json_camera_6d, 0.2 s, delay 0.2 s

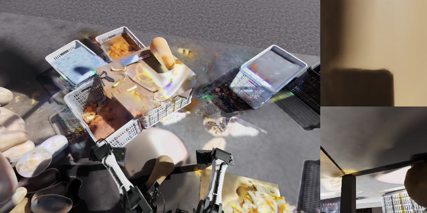R 160 628 934, 8 -12 99, -97 -23 5, 93. L -74 583 1088, 10 -15 98, 78 63 1, 89. Camera 1268, 0 -50 -87
{"right": {"position": [0.160, 0.628, 0.934], "rotation": [-0.226, 0.965, 0.133, -0.971, -0.234, 0.050], "gripper": 0.093}, "left": {"position": [-0.074, 0.583, 1.088], "rotation": [0.620, -0.765, -0.178, 0.778, 0.628, 0.011], "gripper": 0.089}}

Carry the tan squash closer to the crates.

{"right": {"position": [0.164, 0.635, 0.937], "rotation": [-0.338, 0.939, 0.068, -0.939, -0.341, 0.037], "gripper": 0.094}, "left": {"position": [-0.079, 0.583, 1.060], "rotation": [0.639, -0.747, -0.183, 0.761, 0.648, 0.012], "gripper": 0.094}}
